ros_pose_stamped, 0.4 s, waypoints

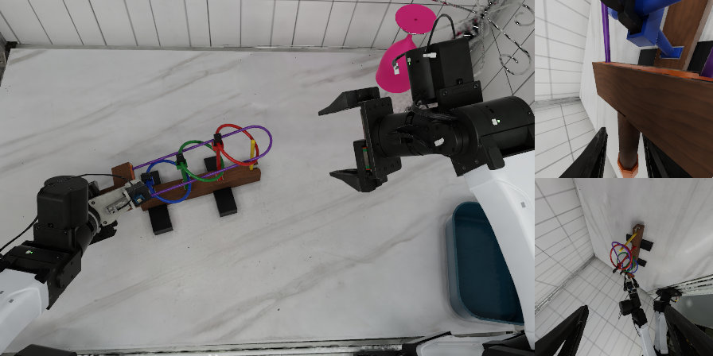R 313 -131 306, 31 61 -73, -83 -20 -52, 90. L 316 269 98, 74 3 -67, -61 -38 -69, 42. Camera 0 11 849, 42 -7 -90, -3 -100 6
right_pose: {position: {x: 0.3125, y: -0.1314, z: 0.3061}, orientation: {x: -0.775, y: 0.514, z: 0.044, w: 0.366}}
right_gripper: {position: 0.0900}
left_pose: {position: {x: 0.3161, y: 0.2693, z: 0.0984}, orientation: {x: -0.761, y: 0.506, z: -0.330, w: 0.237}}
left_gripper: {position: 0.0416}

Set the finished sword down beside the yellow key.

right_pose: {position: {x: 0.3125, y: -0.1314, z: 0.3061}, orientation: {x: -0.775, y: 0.514, z: 0.045, w: 0.366}}
right_gripper: {position: 0.0903}
left_pose: {position: {x: 0.3123, y: 0.2687, z: 0.0942}, orientation: {x: -0.760, y: 0.512, z: -0.324, w: 0.234}}
left_gripper: {position: 0.0418}
